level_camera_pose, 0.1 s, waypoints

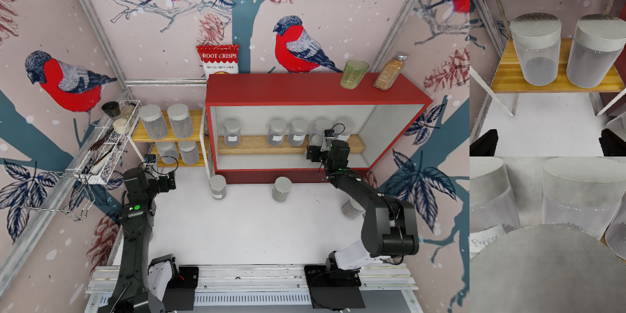R 383 652 610, 1 36 93, 100 0 -1, 80. L -291 626 443, -1 44 90, 100 0 1, 92. Camera 883, 0 76 65, 100 0 0
R596663403501536593600500499080 L427657361499544590600500501092

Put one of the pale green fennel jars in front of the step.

R597670403503539592600500497073 L427657361500543590600500501092
